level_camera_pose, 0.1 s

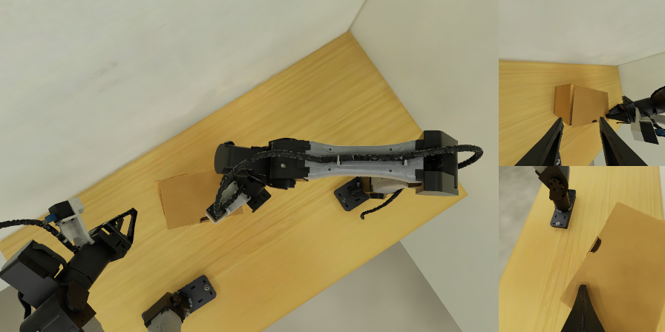R -42 774 -2, -44 76 -48, -68 7 73, 0. L -256 682 -26, 29 66 69, 74 -61 28, 51. Camera 949, 0 99 12, 100 0 0
R490693249456576452432507573000 L436671243529566569574439528051

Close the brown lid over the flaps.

R487695250451574455433501574000 L436671243529566569574439528050
